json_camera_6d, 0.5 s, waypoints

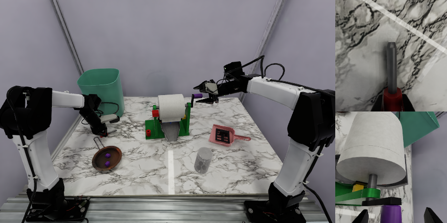R 147 -81 712, -86 17 48, -10 -98 18, 62. L -354 126 812, 17 69 70, 53 54 -66, 19. Camera 636, 1 -77 -64
{"right": {"position": [0.147, -0.081, 0.712], "rotation": [-0.503, -0.112, -0.857, -0.095, -0.978, 0.184], "gripper": 0.062}, "left": {"position": [-0.354, 0.126, 0.812], "rotation": [0.831, -0.481, 0.280, 0.531, 0.536, -0.656], "gripper": 0.019}}

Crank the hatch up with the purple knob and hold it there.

{"right": {"position": [0.150, -0.077, 0.720], "rotation": [-0.531, -0.128, -0.838, -0.075, -0.978, 0.197], "gripper": 0.039}, "left": {"position": [-0.352, 0.127, 0.812], "rotation": [0.825, -0.486, 0.287, 0.540, 0.530, -0.654], "gripper": 0.000}}
